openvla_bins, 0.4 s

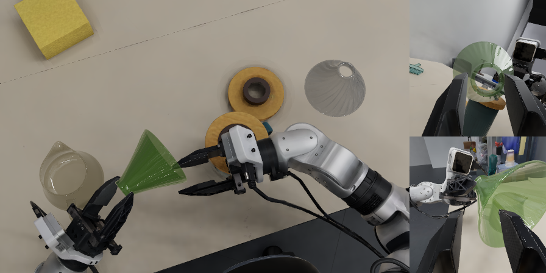R -30 60 763, -97 25 -3, -25 -90 35, 32. L -119 76 761, 58 -79 -20, 61 58 -54, 31. Camera 925, 0 -27 -96

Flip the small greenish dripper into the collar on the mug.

125 128 128 128 128 128 96 128 128 128 128 128 128 0
